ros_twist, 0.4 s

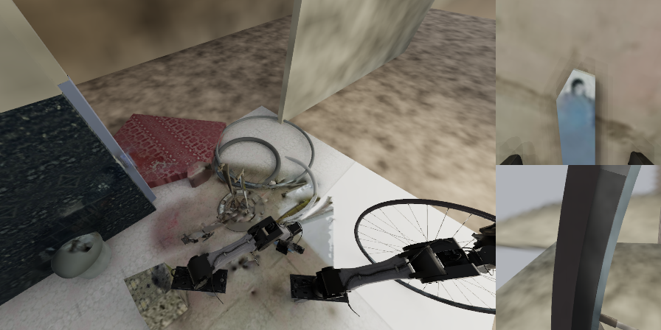R 192 -823 641, 63 -68 37, 34 -18 -92, 19. L 260 -172 17, -1 -18 -98, -90 43 -7, 72. Camera -120 32 1276, 62 4 -78, 6 -100 0

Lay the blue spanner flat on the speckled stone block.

right_twist: {linear: {x: -0.003, y: 0.002, z: 0.011}, angular: {x: -0.04, y: -0.01, z: -0.01}}
right_gripper: {position: 0.000}
left_twist: {linear: {x: 0.000, y: 0.000, z: 0.000}, angular: {x: 0.00, y: 0.00, z: 0.00}}
left_gripper: {position: 0.032}
